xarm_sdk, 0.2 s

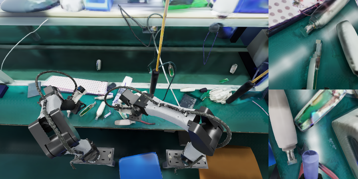R 213 38 87, 19 18 -96, 97 -15 17, 13. L 265 344 79, 41 -35 -84, -57 -82 7, 21. Camera -80 12 836, 52 3 -85, 3 -100 -2
right.set_servo_cartesian([213.2, 38.1, 86.8, 170.2, -11.7, 83.2])
right.set_gripper_position(115)
left.set_servo_cartesian([264.9, 343.8, 78.6, 175.1, -32.3, -32.0])
left.set_gripper_position(191)

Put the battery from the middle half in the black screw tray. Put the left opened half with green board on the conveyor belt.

right.set_servo_cartesian([214.7, 43.0, 101.4, 169.3, -14.0, 83.4])
right.set_gripper_position(67)
left.set_servo_cartesian([268.9, 349.0, 79.6, 179.2, -34.6, -36.8])
left.set_gripper_position(452)
